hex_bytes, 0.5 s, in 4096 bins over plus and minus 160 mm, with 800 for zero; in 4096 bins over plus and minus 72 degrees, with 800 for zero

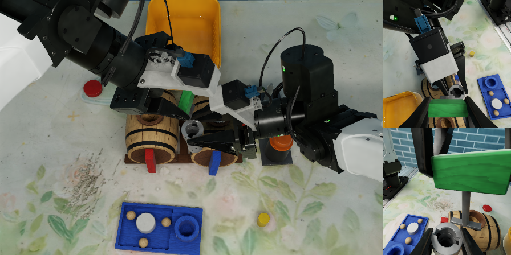R 3 550 283, -98 20 -6, -8 -10 99, 35. L -10 466 286, 68 73 -4, -30 23 -93, 44. Camera 730, 0 89 46, 100 0 0

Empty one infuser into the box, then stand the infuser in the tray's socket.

8068037FF8008057EAFFF7FF8367F97FE8007F8FFF
